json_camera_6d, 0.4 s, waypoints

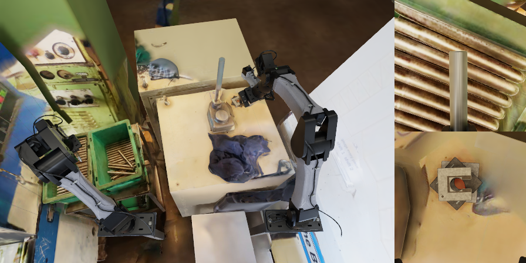R 231 -144 978, -16 17 97, 90 -39 21, 91. L -567 84 1035, -16 23 96, 78 -56 27, 13. Camera 908, -1 -46 -89
{"right": {"position": [0.231, -0.144, 0.978], "rotation": [-0.417, -0.905, 0.090, 0.896, -0.391, 0.212], "gripper": 0.091}, "left": {"position": [-0.567, 0.084, 1.035], "rotation": [-0.602, -0.794, 0.090, 0.782, -0.563, 0.268], "gripper": 0.013}}

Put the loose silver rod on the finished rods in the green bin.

{"right": {"position": [0.231, -0.144, 0.978], "rotation": [-0.418, -0.904, 0.090, 0.895, -0.393, 0.211], "gripper": 0.092}, "left": {"position": [-0.577, 0.096, 1.043], "rotation": [-0.628, -0.776, 0.054, 0.749, -0.585, 0.310], "gripper": 0.000}}
